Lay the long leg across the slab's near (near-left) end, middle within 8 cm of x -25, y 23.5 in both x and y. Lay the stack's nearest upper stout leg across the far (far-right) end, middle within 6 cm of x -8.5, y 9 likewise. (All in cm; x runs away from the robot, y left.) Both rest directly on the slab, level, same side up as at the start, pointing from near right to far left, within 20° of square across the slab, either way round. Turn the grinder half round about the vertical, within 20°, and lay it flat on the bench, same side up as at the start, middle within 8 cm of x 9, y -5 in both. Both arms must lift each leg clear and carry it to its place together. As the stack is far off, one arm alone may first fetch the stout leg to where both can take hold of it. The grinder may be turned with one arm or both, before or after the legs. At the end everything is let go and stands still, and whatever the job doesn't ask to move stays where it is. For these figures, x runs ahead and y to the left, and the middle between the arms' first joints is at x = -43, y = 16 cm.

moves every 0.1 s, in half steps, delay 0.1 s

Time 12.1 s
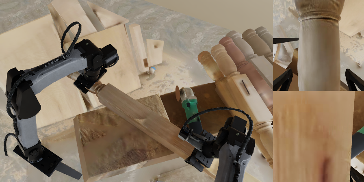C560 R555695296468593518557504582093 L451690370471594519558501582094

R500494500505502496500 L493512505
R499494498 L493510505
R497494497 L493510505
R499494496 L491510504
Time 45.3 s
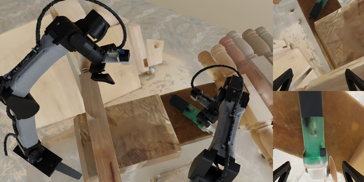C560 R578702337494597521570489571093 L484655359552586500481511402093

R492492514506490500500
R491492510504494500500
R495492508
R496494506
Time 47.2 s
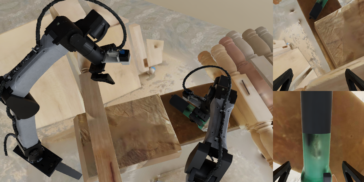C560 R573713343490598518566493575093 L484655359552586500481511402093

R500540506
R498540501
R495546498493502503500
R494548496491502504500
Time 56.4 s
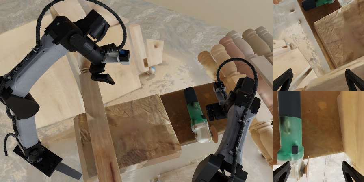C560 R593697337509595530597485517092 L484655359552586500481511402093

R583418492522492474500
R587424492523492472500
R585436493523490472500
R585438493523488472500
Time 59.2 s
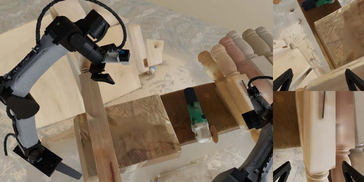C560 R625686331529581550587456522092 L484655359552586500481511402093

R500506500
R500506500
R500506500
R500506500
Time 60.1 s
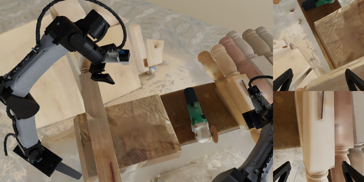C560 R626685331529581551587455522092 L484655359552586500481511402093

R499510498
R507524512499498498500
R514538525
R523550536500500494500
R529558540500500494500
R525550537500500494500
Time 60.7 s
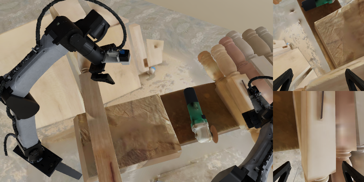C560 R628691334529582550587456522092 L484655359552586500481511402093

R520534535502500493500
R516524530502500493500
R515520527502500495500
R514524525
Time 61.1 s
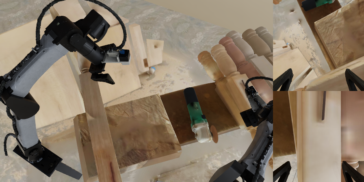C560 R630695338530581550586454522092 L484655359552586500481511402093

R511530524
R507536523
R504536522
R503526518
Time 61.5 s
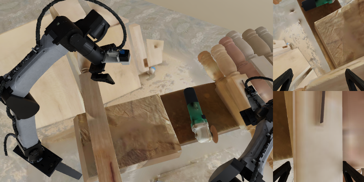C560 R631699340530581550586455522092 L484655359552586500481511402093

R505522518
R504526516
R505530518
R505532518
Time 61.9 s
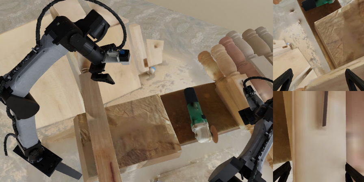C560 R631701341530581551586454522092 L484655359552586500481511402093

R503532518
R504528516
R505518513
R505512513
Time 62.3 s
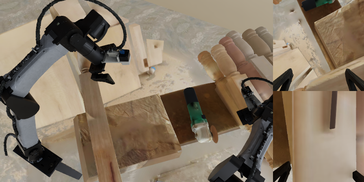C560 R631704342530581550586455522092 L484655359552586500481511402093

R504510511
R504512509
R504512509
R504512509
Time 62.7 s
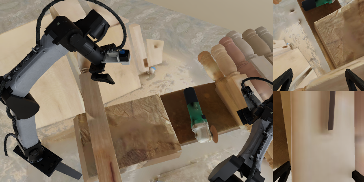C560 R632704342530581551586454522092 L484655359552586500481511402093

R501512508
R500508504
hold
hold
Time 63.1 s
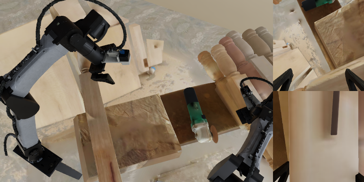C560 R632705344531580551586453522092 L484655359552586500481511402093

hold
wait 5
R501502497500500500460
R501502497500500500460
R497510497499500503460
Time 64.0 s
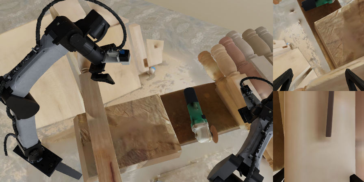C560 R631703344531580552586453521075 L484655359552586500481511402093

R501514497498500501460
R501514497498500501460
R501516497496500501460
R506486504504500494490
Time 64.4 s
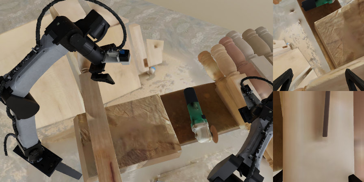C560 R631703344531580552585453521075 L484655359552586500481511402093

R511454511510500487490
R511444513513500484490
R514416520517500478490
R519388527524500474490
R520372531527500470490
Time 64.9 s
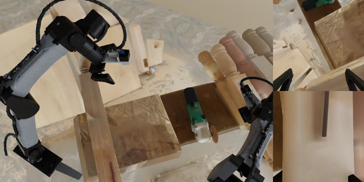C560 R631703344532579553585452521074 L484655359552586500481511402093

R522344534531500464490
R522346534531498464490
R522350534531498464460
R524352534531498464460
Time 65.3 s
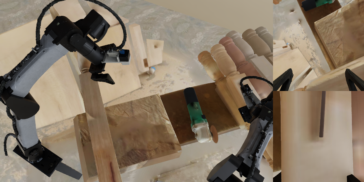C560 R631702344532579552585452520072 L484655359552586500481511402093

R524352534531498464460
R524352534531498464490
R524354534532496466490
R526356533530496467490
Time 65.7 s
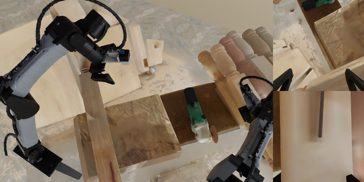C560 R631701344533578553585451520068 L484655359552586500481511402093

R527332537535498463460
R528340534536498465460
R527346532535498467460
R529350530535498469460
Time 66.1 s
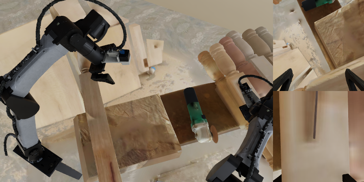C560 R631700345535577553583448521063 L484655359552586500481511402093

R529350530535500469460
R529350530535500469460
R529350530535500469490
R527354530534500472490
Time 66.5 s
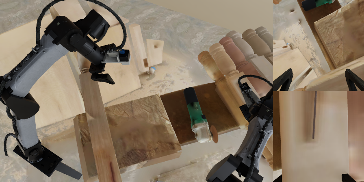C560 R631699345536577553582447522061 L484655359552586500481511402093

R528360528535500474460
R524354529537502473460
R513336527539500472460
R511350528536500476490
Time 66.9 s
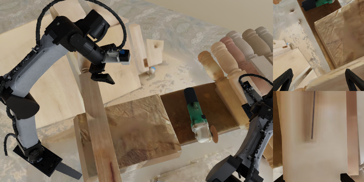C560 R632694345539574554579443521060 L484655359552586500481511402093

R508338525536502471490
R508360525533502474490
R495360519530500478490
R484366513527498481490
